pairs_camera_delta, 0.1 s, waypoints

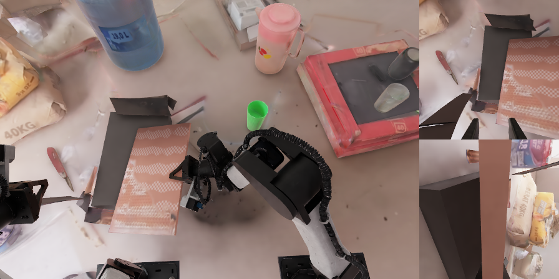R -109 113 766, -87 25 44, -50 -41 -77, 8. L -357 93 513, 1 -29 96, 100 -6 -3, 28. Camera 911, -5 -41 -91

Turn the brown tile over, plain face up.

R: position x=-11 y=-25 z=-29 rotation rx=+3.4 ry=-3.7 rz=+2.1 grip=-8 | L: position x=+1 y=+0 z=+1 rotation rx=+0.1 ry=-0.3 rz=-0.1 grip=-1
